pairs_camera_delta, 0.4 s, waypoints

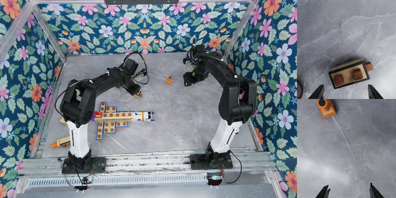R 231 -92 931, -10 33 94, 91 -34 22, 54. L -84 -62 973, 20 19 96, 65 70 -27, 54. Camera 877, 1 -51 -86

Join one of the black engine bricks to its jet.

R: position x=-80 y=-44 z=+79 rotation rx=+1.9 ry=-11.1 rz=-16.0 grip=-1 | L: position x=-6 y=-9 z=-15 rotation rx=-4.8 ry=+6.6 rz=+23.0 grip=-1
